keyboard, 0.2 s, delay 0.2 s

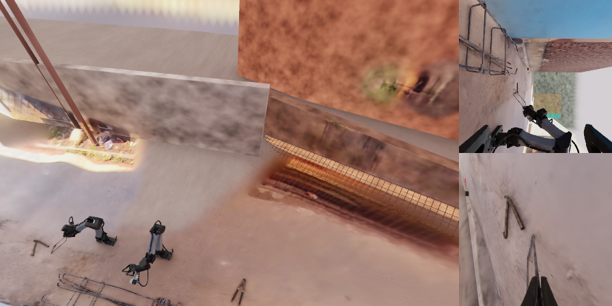R -1640 2149 952, -78 63 1, 61 75 26, 5. L -882 2032 582, -96 2 -27, -1 -100 -2, 92. Camera 2292, 0 71 70, 100 0 0

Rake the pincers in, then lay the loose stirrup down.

R> a15 r25 w1 q1 l2 x5
